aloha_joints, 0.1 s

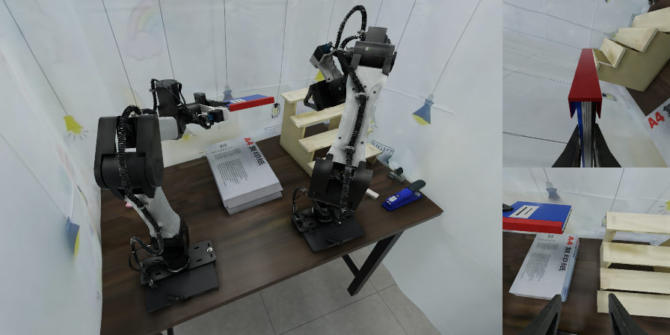R joints -42 45 81 -88 -38 -38, 161 -232 343, 77 14 -62, 18 -98 0, 49. L joints -16 82 50 23 63 81, 313 -17 286, 18 -98 -7, -31 1 -95, 12. Camera -376 142 678, 69 -24 -68, -34 -94 -1
[-0.282, 1.425, 0.872, 0.393, 1.104, 1.406, 0.13, -0.737, 0.789, 1.421, -1.545, -0.668, -0.670, 0.52]

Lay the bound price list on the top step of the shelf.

[-0.348, 1.449, 0.973, 0.407, 1.052, 1.610, 0.00, -0.749, 0.796, 1.427, -1.551, -0.674, -0.693, 0.53]
